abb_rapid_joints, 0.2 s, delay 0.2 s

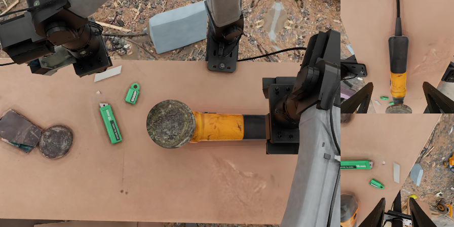R joints 25 101 81 -73 0 0, 280 -160 101, -4 -2 -100, 43 -90 0, 44. L joints -105 111 102 -82 -1 70, -89 -60 138, 1 1 -100, -10 99 1, 92. Camera 104 43 753, 1 -15 -99, -99 -10 0
T_ROB_R: MoveAbsJ [24.9,100.9,80.7,-72.6,0.0,-0.2], vmax, fine, tool0;
T_ROB_R: g_MoveTo 44.1;
T_ROB_L: MoveAbsJ [-104.7,110.9,101.9,-82.0,-0.5,69.7], vmax, fine, tool0;
T_ROB_L: g_MoveTo 91.7;

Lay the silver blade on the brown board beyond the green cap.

T_ROB_R: MoveAbsJ [25.1,99.2,80.8,-72.5,0.0,0.0], vmax, fine, tool0;
T_ROB_R: g_MoveTo 44.4;
T_ROB_L: MoveAbsJ [-104.7,110.7,101.9,-82.0,-0.5,69.6], vmax, fine, tool0;
T_ROB_L: g_MoveTo 92.2;
